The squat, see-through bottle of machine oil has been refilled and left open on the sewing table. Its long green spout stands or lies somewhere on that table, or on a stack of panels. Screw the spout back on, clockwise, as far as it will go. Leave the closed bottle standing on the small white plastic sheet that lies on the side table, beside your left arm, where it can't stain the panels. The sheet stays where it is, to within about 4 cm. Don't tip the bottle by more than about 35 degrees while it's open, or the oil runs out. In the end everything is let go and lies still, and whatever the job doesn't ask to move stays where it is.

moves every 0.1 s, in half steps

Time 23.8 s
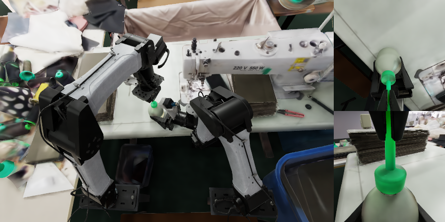C562 R476664337409513539539502592063 L478643337500600499558501582005

L500534498494604502496
L498532498494604502496
L498530498494602502496
L498528498494602502496
L498526498494602502496
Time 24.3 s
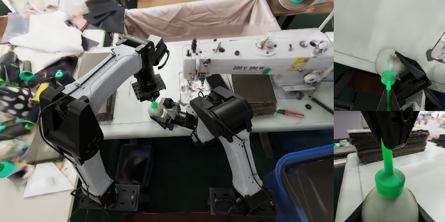C562 R476664337409513539539502592063 L478644337500600499594500533005

L498526498494602502496
L496526498494602502496
L496526498494602502496
L496524498494602502496
L496526498494602504496
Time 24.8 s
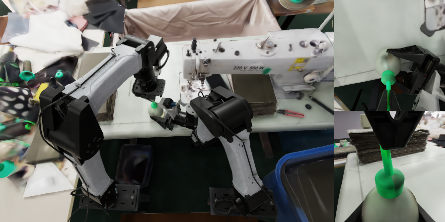C562 R476664337409513539539502592063 L478644337501600499596499473005

L496526498494602504496
L496526498494602504496
L494526498494604504496
L494510498498594504496
L500500500500500500496
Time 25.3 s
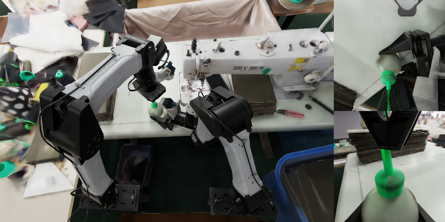C562 R476664338409513539539502592063 L478644337501600499570498429005

L500500500500500500496
L500500500500494500496
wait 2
L498500502500512500496
L498500502500526500496
L500500502500538500496
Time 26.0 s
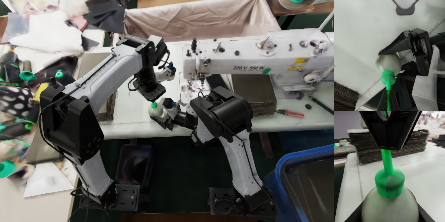C562 R476664338409513539539502592063 L478644337501600499567499426005

L500500500500548500496
L500500500500540500496
L500500500500528500496
L498500502500518500496
L498500502500514500496
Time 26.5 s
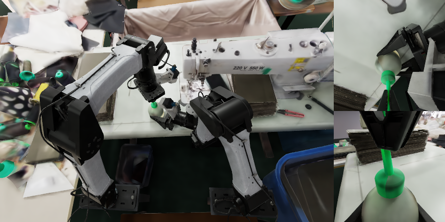C562 R476664338409513539540502592063 L478644337501600499556499417004

L500500502500512500496
L500500500500510500496
L500500500500506500496
hold
hold
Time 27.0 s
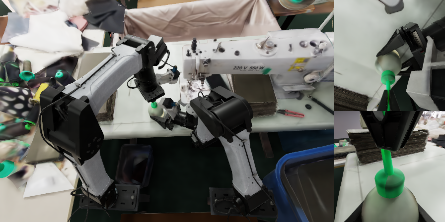C562 R476664338409513539540502592063 L478644337501600499552499415004

hold
R500500500502500500514
R500500500500500500514
R500500500500500500510
hold
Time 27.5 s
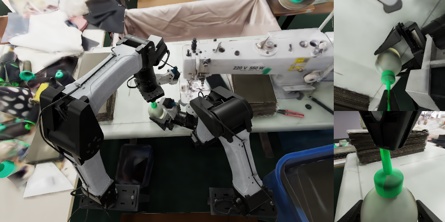C562 R476664338409513539540502592075 L478644337501600499550499414004

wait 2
R506500496 L502496502
R512498495 L500490502
R531496486498500496507 L502474502
R549496480498500492507 L502460502
R565488475497500490508 L494452498
